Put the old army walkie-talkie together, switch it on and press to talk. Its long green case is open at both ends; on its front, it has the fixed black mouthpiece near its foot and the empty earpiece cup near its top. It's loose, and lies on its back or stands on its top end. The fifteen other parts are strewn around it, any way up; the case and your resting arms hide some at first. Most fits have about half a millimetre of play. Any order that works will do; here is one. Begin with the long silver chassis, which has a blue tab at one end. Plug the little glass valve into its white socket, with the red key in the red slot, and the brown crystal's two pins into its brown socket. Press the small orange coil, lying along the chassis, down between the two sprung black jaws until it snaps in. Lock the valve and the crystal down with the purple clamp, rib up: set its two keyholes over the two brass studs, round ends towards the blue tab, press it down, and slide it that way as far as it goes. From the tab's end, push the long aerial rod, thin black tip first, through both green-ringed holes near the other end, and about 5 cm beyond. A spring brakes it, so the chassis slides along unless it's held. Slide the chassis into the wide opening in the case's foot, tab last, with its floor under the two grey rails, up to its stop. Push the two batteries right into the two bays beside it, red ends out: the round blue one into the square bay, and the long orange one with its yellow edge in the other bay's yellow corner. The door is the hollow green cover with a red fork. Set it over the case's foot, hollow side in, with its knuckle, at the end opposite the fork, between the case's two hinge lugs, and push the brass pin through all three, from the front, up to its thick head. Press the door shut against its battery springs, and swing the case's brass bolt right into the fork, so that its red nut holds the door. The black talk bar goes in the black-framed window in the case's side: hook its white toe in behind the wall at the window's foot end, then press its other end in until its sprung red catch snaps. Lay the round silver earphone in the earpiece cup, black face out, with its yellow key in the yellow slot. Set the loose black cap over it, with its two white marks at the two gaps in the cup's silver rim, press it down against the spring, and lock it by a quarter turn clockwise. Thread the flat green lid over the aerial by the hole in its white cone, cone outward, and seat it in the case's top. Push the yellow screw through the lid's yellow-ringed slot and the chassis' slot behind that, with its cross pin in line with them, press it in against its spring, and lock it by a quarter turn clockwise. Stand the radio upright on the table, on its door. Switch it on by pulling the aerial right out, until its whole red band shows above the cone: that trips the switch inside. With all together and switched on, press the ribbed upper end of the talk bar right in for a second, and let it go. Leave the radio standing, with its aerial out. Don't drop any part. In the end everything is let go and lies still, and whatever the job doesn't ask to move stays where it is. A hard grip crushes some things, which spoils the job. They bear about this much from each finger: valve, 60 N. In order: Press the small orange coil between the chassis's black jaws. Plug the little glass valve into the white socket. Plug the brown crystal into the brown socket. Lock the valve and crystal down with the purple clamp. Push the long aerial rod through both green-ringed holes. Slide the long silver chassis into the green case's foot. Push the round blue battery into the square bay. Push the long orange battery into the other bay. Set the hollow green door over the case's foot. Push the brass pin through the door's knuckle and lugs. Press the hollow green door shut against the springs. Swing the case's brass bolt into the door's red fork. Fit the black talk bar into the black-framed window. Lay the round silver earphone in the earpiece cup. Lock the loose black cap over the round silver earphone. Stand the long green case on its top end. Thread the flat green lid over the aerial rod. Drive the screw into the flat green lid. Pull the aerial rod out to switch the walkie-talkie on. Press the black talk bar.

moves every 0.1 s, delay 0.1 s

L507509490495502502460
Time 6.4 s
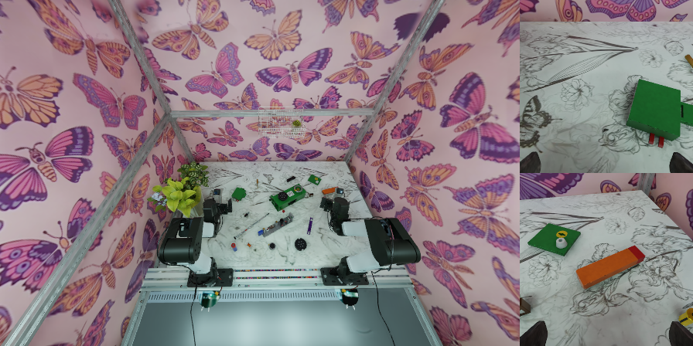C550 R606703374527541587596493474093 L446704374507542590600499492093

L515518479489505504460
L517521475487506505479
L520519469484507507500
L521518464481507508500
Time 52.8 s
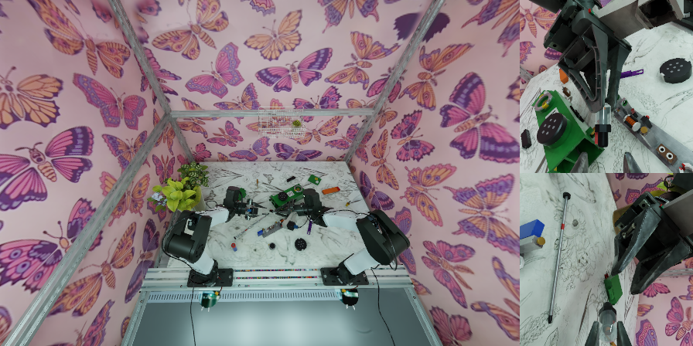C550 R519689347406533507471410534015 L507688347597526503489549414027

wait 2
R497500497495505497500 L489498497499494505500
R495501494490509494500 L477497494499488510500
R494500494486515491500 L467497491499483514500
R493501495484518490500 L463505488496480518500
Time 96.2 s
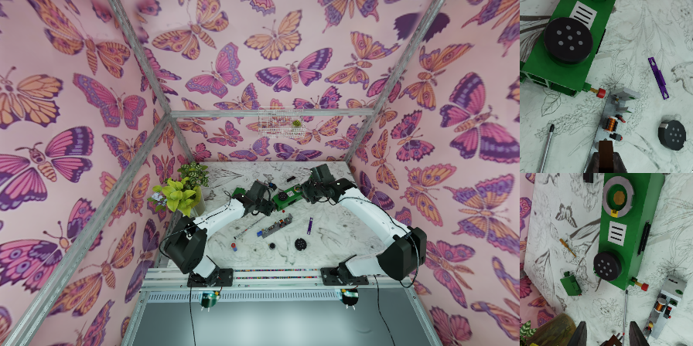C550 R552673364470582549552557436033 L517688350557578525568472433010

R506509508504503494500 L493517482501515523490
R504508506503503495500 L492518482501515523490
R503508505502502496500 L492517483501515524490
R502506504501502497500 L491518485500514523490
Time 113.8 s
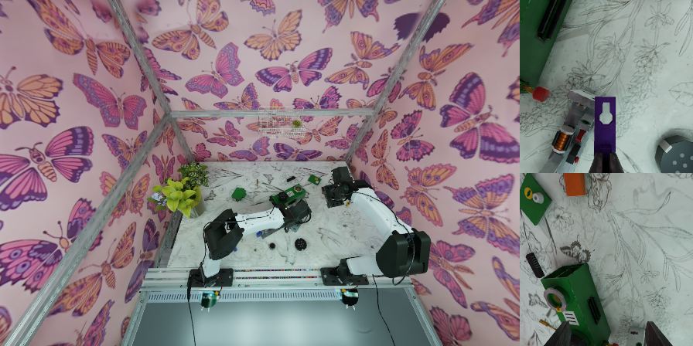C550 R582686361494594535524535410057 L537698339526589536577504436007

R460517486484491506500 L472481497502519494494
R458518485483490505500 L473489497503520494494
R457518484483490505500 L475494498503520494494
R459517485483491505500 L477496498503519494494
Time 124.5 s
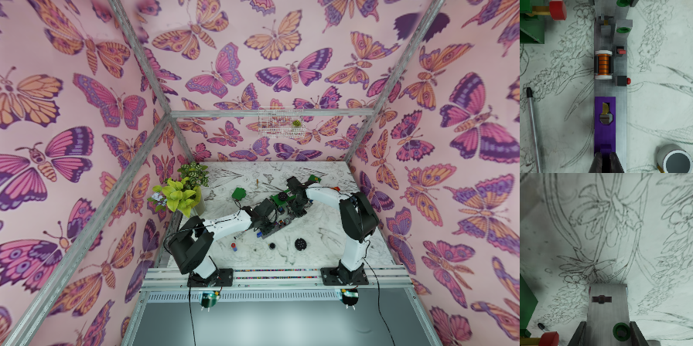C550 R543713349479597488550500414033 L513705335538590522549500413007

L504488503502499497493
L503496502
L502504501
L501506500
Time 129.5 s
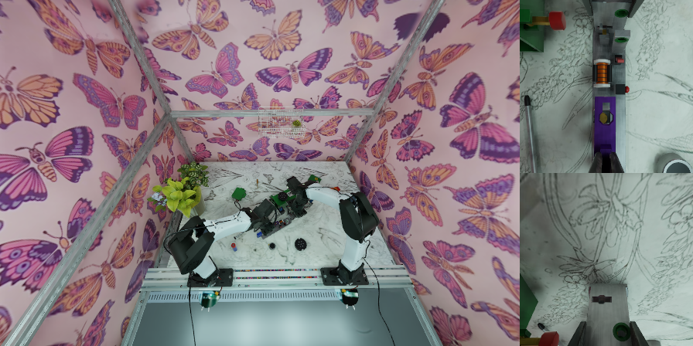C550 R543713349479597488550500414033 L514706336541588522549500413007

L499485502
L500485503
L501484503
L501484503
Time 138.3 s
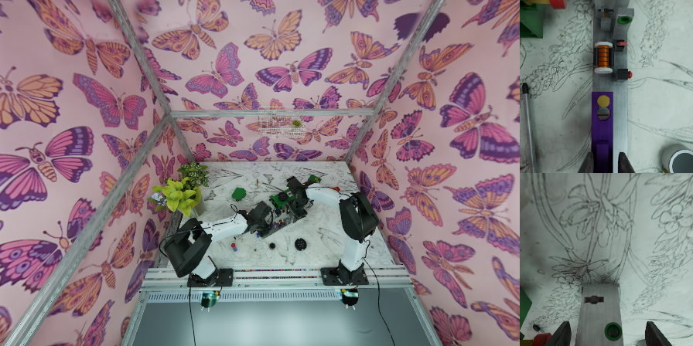C550 R543713348480597486550498414057 L511708335542588523549500413019

R501488505 L476469497501498501513
R504477507 L474464502502498499513
R504477506 L490467511506499495507
R506472505 L491472515506499495500
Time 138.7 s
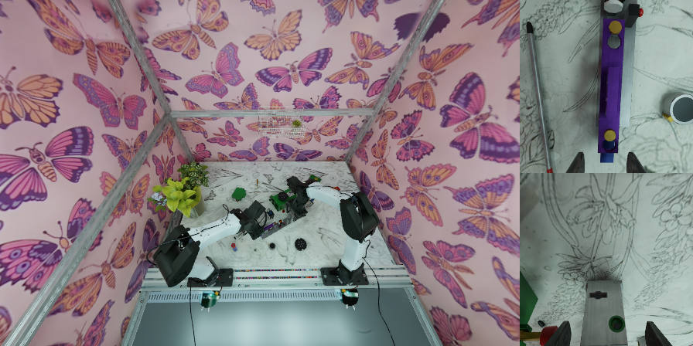C550 R543709350479597488549500413057 L496705329529594516553498415031

R508470501 L489476518507499496500
R508474500 L493476521508499494500
R506482498 L492479523509499494500
R505491496 L491485523510500495500
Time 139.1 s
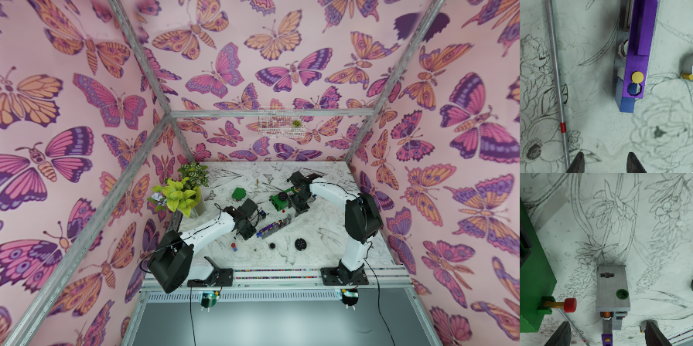C550 R545702351479597489549500413057 L486705327521597510557496418031

R503496496 L489489524510500496500
R502496499 L499488524511501494500
R501496500 L504489526512501493500
R501496500 L506489528513501493500
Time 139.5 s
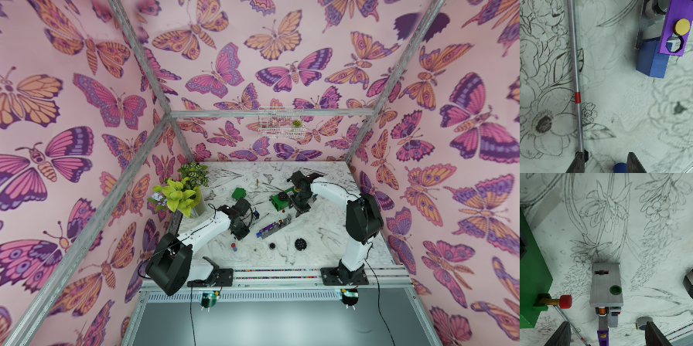C550 R545702350480597487549499413057 L478707326516598506559496419031

R500496501 L505491529513501493500
R500497501 L507490530514501493500
R500497501 L509490530514501493500
L510490531514501493500
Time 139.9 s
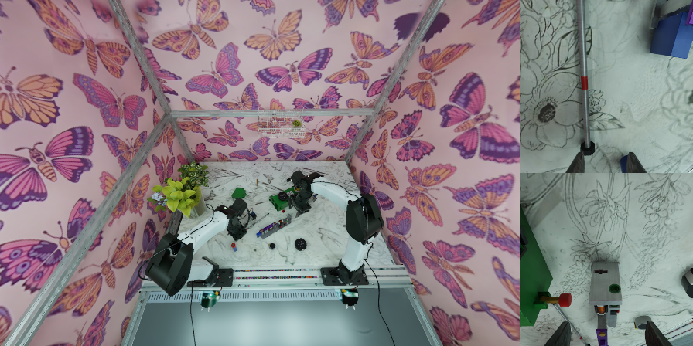C550 R546701350479597487550499413057 L474709325513599505560496420031

L511489531514501492500
L511490531514501492500
L510491531514501493500
L512490531514501493500
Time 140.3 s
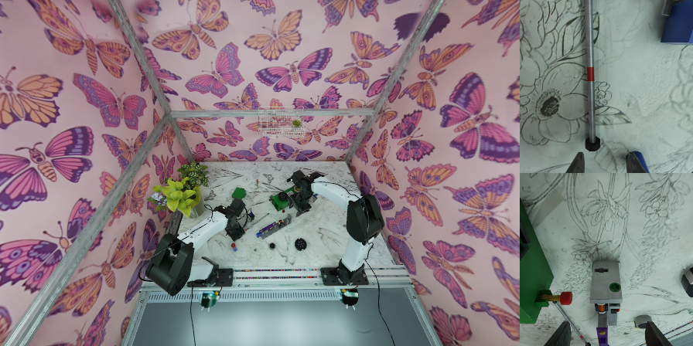C550 R546701350479597488550500413057 L471711325512599504560496420031

L514489532515501492500
L516488532515501492500
L517488532515501492500
L518487533515501491500
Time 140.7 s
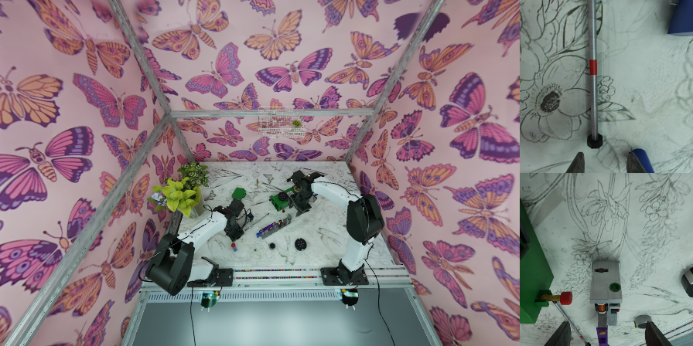C550 R546701350479597488550500413057 L470711325511599503560496420031

L518487533515501491500
L518487532514501491500
L517487529513501492500
L516488526512500492500
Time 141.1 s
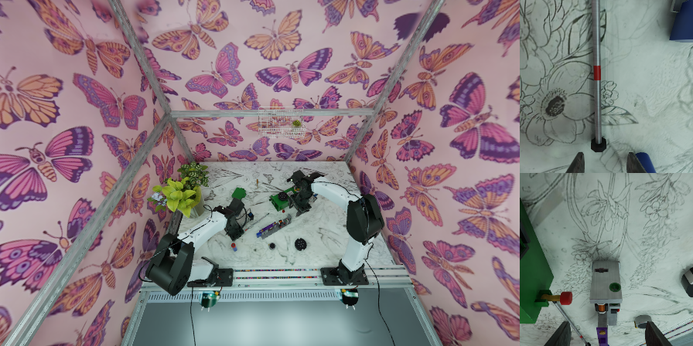C550 R546701350479597488550500413057 L472710327513599507560498420031

L513490521510500494500
L509493515507500495500
L506496509504500497500
L503498505
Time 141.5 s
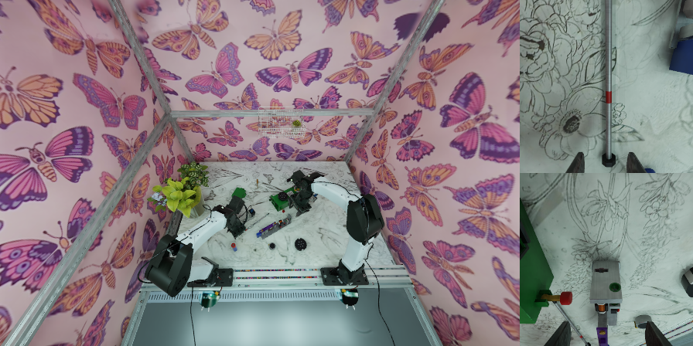C550 R546701350479597488550500413057 L474708332518597514560501420031

L501499502
hold
hold
hold
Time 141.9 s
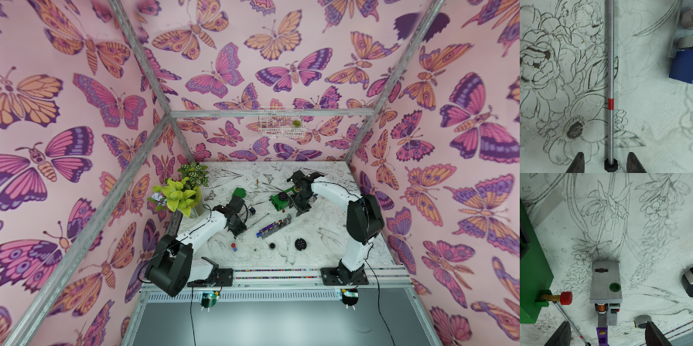C550 R546701350479597488550500413057 L475708333519597516560501420031

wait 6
L502510498
L504518498
L505520497499499501500
L504525496
L504523497
L502522498
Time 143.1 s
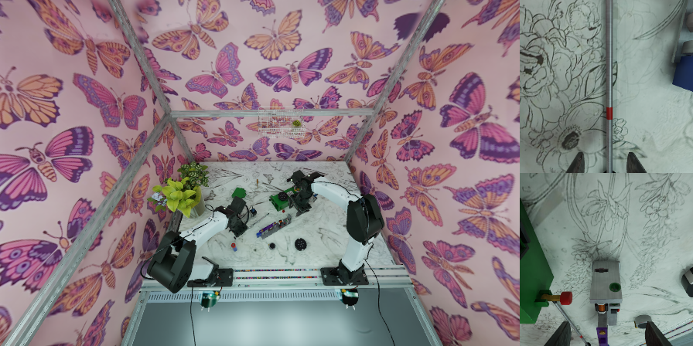C550 R546701350479597488550500413057 L476712333519597515560501420031

L501519498
L501517498
L501517498
L500518497
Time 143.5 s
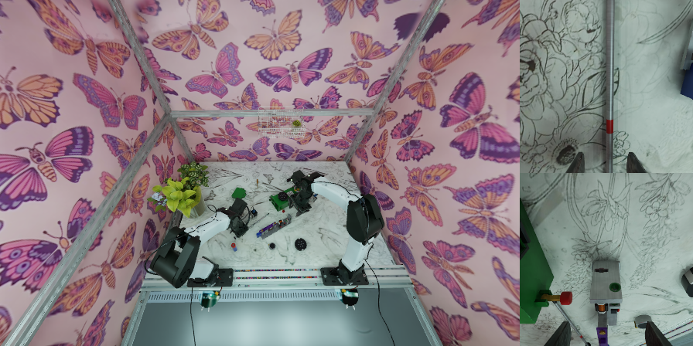C550 R546701350479597488550500413057 L477715334520597516560501420031

L500518496
L499516496
L499513495
L498511495
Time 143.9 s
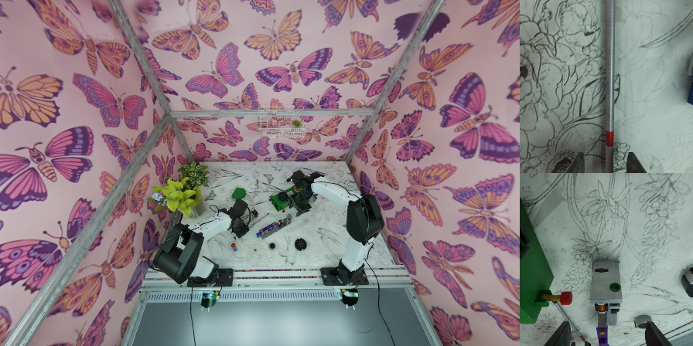C550 R546701350479597488550500413057 L478717335520597516560501420031

L497510494
L497510494498499502500
L496511493498499503500
L497509494498499502500
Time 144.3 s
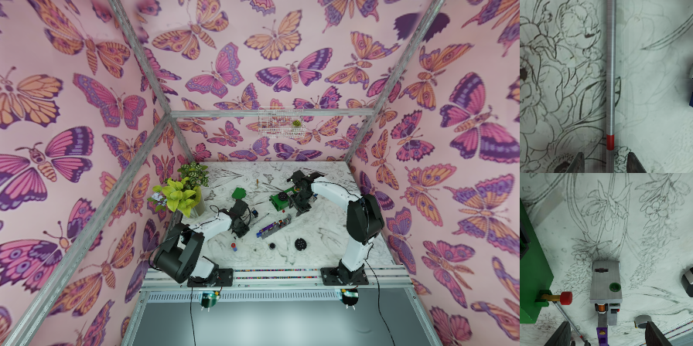C550 R546701350479597488550500413057 L478718334520597516560501420031

L498505497
hold
hold
hold
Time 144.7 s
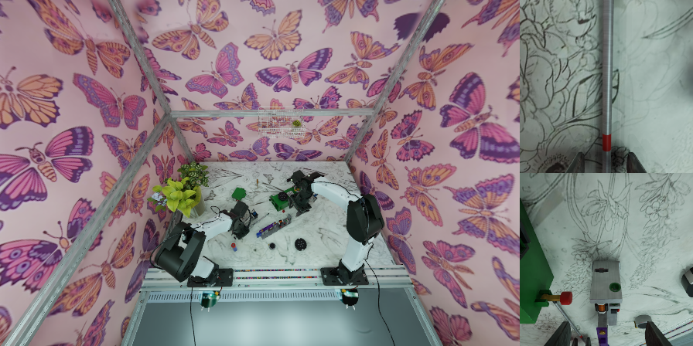C550 R546701350479597488550500413057 L478720333518597515561501421031

hold
hold
L500500499500500500468
L500500499500500500468
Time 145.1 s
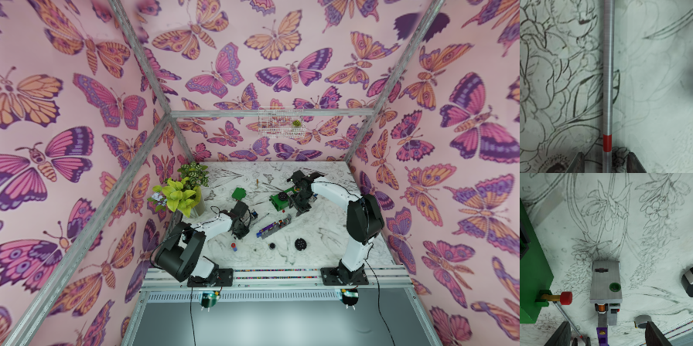C550 R546701350479597488550500413057 L477720333518597515561501421022

L500500500500500500488
L500500500500500500495
L500500499500500500495
L500500500500500500495
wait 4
R502502502497499507500 L503486496503501503495
R504503504494499513500 L505472493505502505495
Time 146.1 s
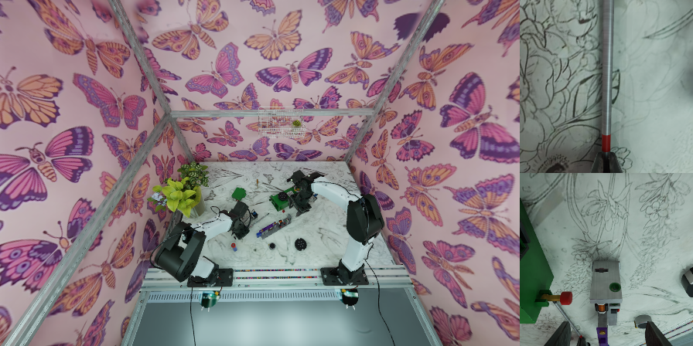C550 R546701350478597487550500413057 L478720333518597516561502421005

R505505504491499518500 L510460488509503508495
R504508501489497519500 L512453489513503510495
R499510496489496516500 L509462492511501509495
R498511494488495517500 L506468489512499511495
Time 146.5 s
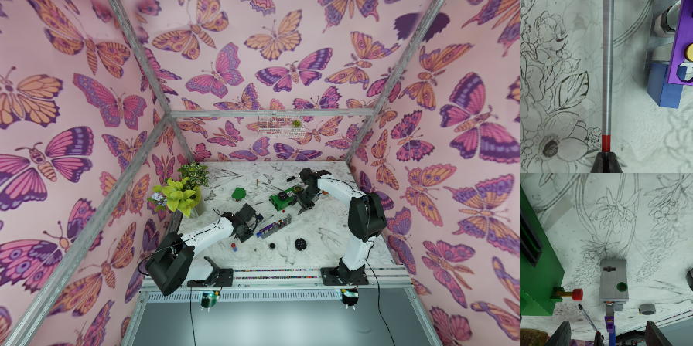C550 R549701354462591482547503412057 L484709327513596524552514416005

R499509494487495519500 L505471486515499513495
R502508495486496521500 L510476484519501513495
R503507496485496523500 L511481487522500510495
R499503494489496518500 L509496494521498508495
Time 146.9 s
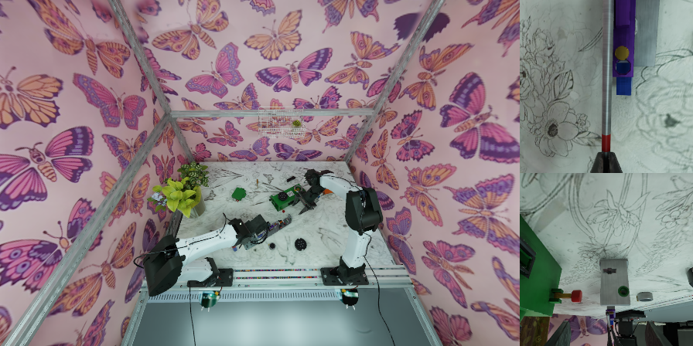C550 R551704355447580473548502412057 L488704320503593537544532416005

R495500492492496512500 L507506500519496505495
R494498490495497507500 L502510505515495504495
R494499492496498505500 L503510508512495502495
R496501492495498503500 L507505510510496499495
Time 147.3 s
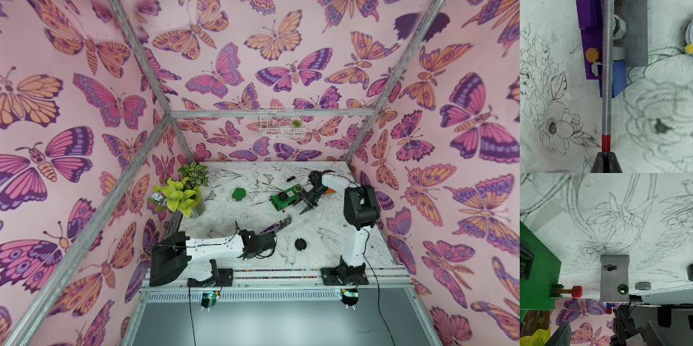C550 R551703355441575470549504413057 L490708317496588548540545420005

R496501492495498502500 L509506510508497498495
R498502493495499501500 L506506509507498499495
R498503495497499501500 L505503507506499499495
R498502497 L506500508506499499495
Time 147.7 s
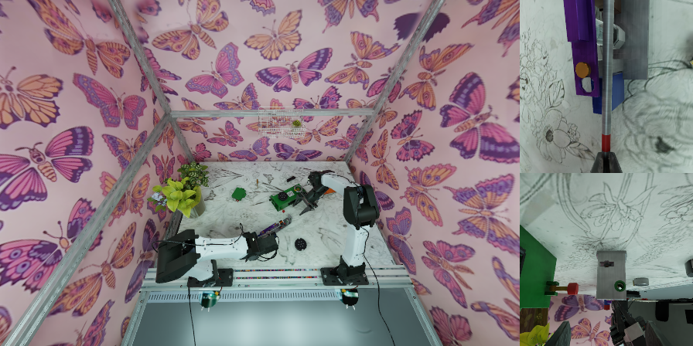C550 R551703354440573467550502413057 L492711318496586551541548423005

R499501498 L508499509505499499495
R499501499 L508499510504499499495
L509498510504499500495
L507496509503499500495
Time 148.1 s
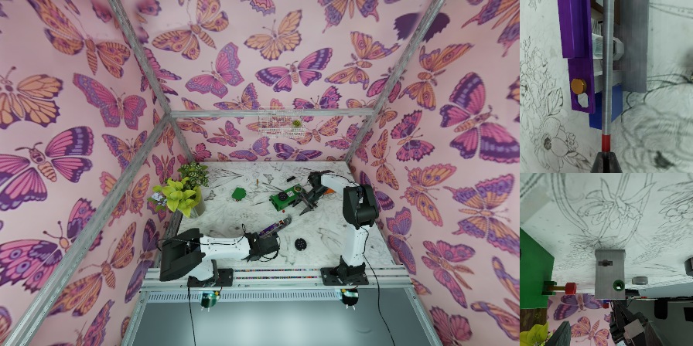C550 R550704353439572466550502414057 L494712319497585553542549424005

L506496507
L503496505
L502496505
L502496505
L502496505
L502496504
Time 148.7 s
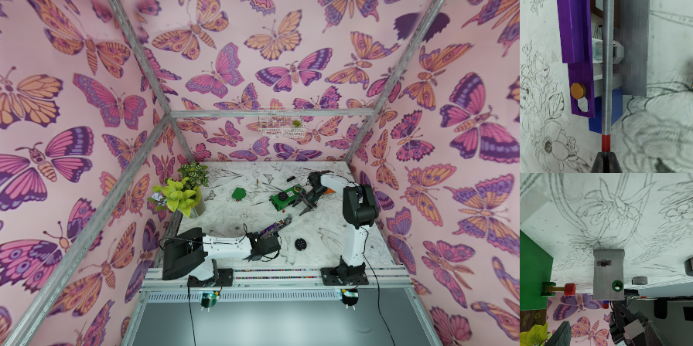C550 R550704353439572466550502414057 L495712320497584554542550424005

L501496504
L501496503
L501497503
L501497502
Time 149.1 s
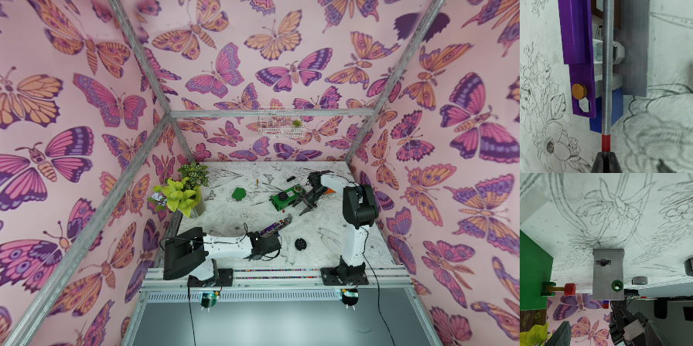C550 R550704353439572466550502414057 L495712320496584554542550424005

L501498502
L501498502
L501499502
L501499501
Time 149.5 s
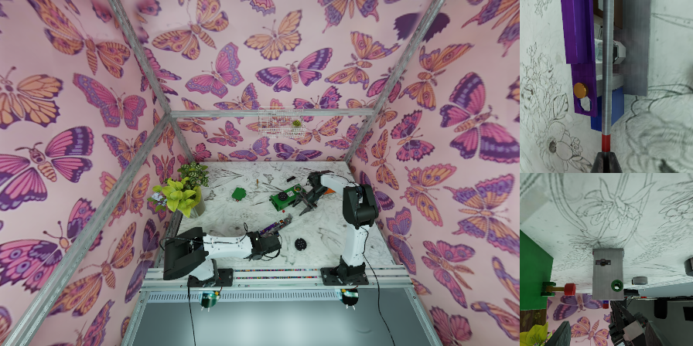C550 R550704353439572466550502414057 L495711321496584554542551425005

hold
hold
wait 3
R495507497
R490513495500499499500
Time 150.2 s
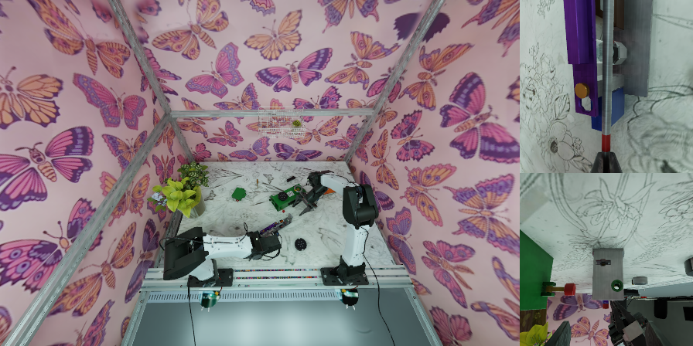C550 R550704353439572466551502414057 L495711321496584555542551425005

R487517493
R489516493499499499500
R492516495
R494514497
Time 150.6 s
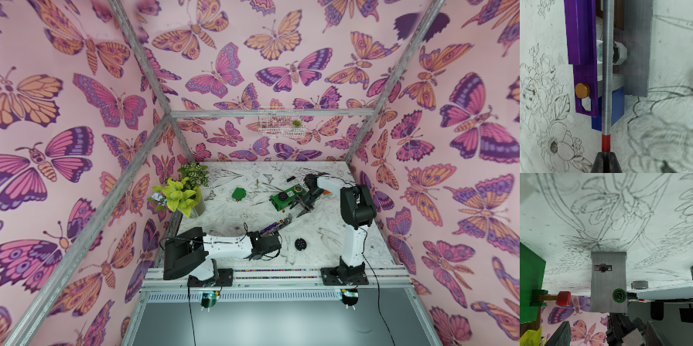C550 R546707351441573465553502415057 L495711321496583555542551425005

R495513496
R494512496 L498501498
R494512495 L498501498
R494512495499500500500 L498501498
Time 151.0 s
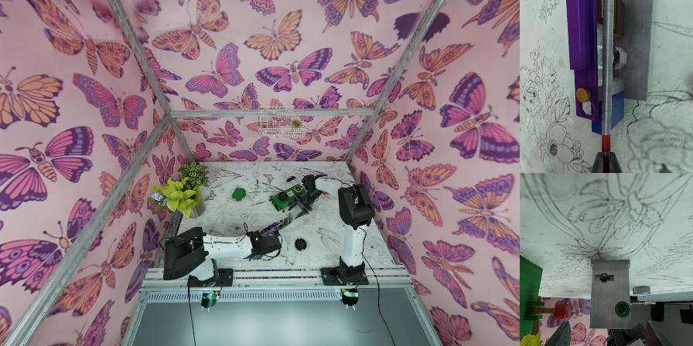C550 R544710351441573465553502415057 L496711321497583555543551425005

R496510496 L498501498
R497508497 L498501498
R499506498 L498501499
R500505497
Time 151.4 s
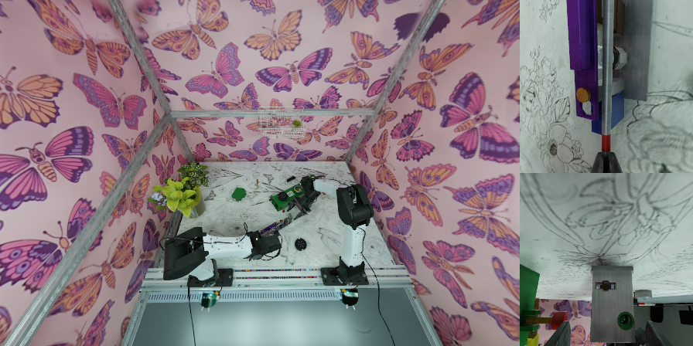C550 R543711350442573465553502415057 L496711321497583555543551425005

R500505497
R500505497
R500504497
R499502498
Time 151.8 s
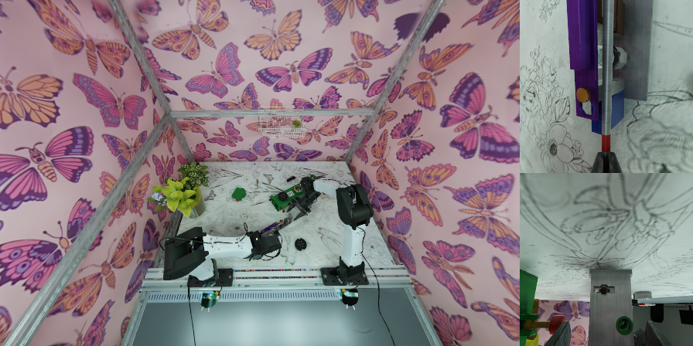C550 R543712350442573464553501415057 L495711321497583555543551425005

hold
hold
hold
hold
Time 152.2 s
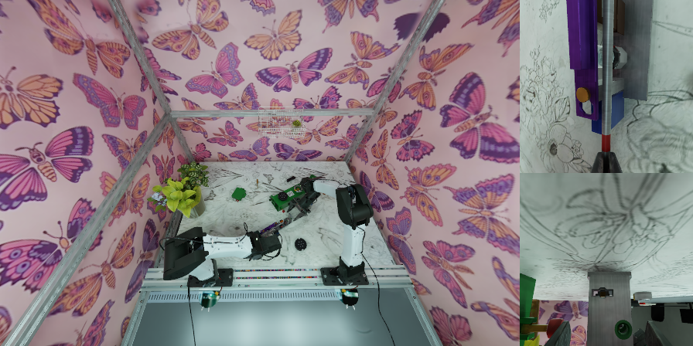C550 R543712350441573464553501415057 L495711321497583555543551425005

hold
R501500500500500500460
R501500500500500500460
R501500500500500500461
R501500500500500500468
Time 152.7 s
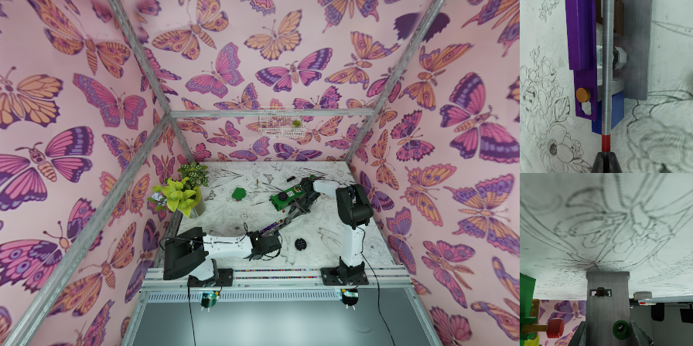C550 R543712350441573464553501415032 L495711321497583555543551425005

R501500500500500500468
R501500500500500500468
L502500497499499499495
L504499494499498498495
L506499493499497497495
L507498497499497497495
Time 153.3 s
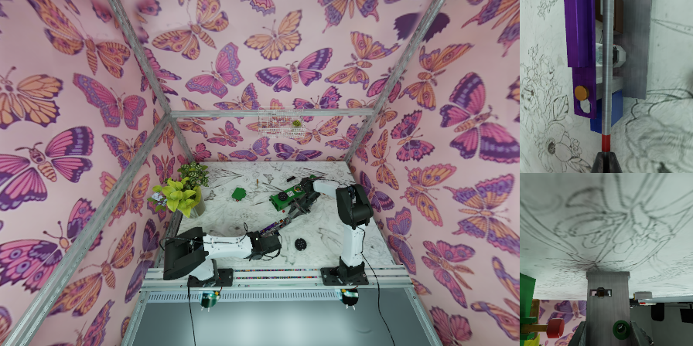C550 R543712350441572464553501415032 L495711320496584554544550426005

L508498501500498498495
L509498504
L509500504
L507501503
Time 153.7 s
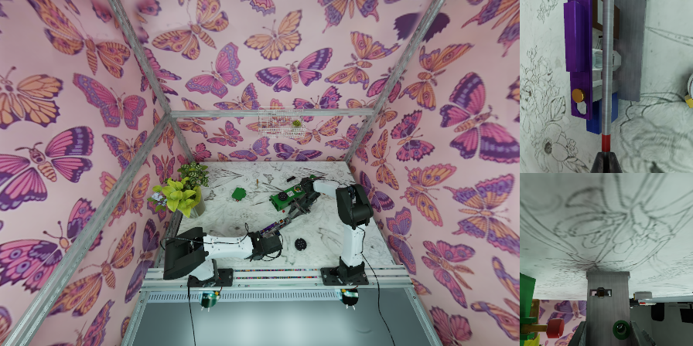C550 R543712350441572464553501415032 L497711320497584554545549426005

L505500502
L504500502
L504500502
L503500502
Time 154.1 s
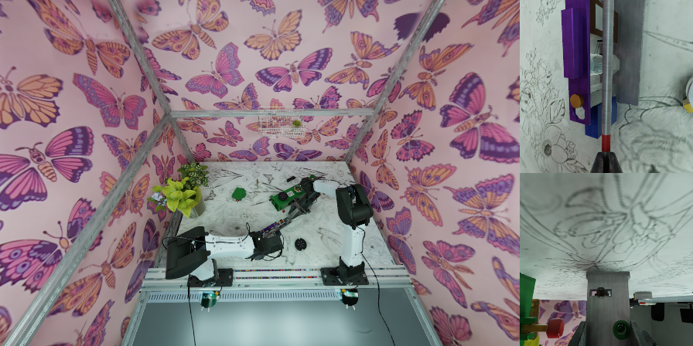C550 R543712350441572464553501415032 L498711320497584554545549426005

hold
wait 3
L502500501
L503500502
L504500503
